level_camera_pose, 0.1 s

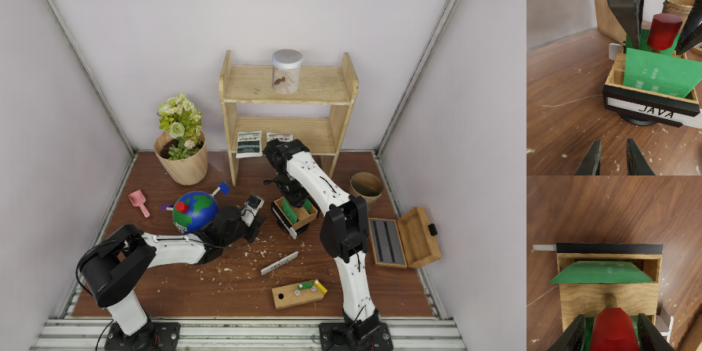R 110 745 510, 24 97 9, 53 -5 -85, 46. L -12 781 462, 62 44 65, 72 0 -69, 25. Camera 883, 0 77 64, 100 0 0
R527686377524597509553495415046 L497695366562544565572500431025

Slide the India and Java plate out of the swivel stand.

R528683378523597512553498415048 L497695366562544565572500431026
